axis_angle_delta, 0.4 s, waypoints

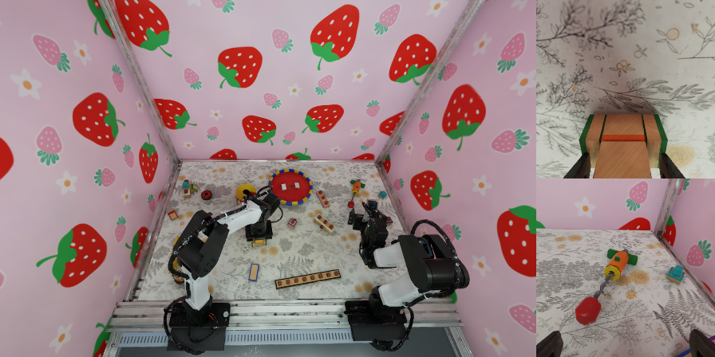R 358 -347 104, 93 -27 -26, -24 -96 14, 93. L 265 105 47, 1 0 -100, 11 -99 0, 51. Camera -114 86 904, 63 -2 -78, -2 -100 2

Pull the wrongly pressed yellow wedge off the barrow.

right position: 0.2 0.8 0.2; rotation: 0.04 -0.20 0.98 2.0
left position: 0.0 0.0 0.1; rotation: -0.02 -0.44 0.90 0.1; gripper: 0.0
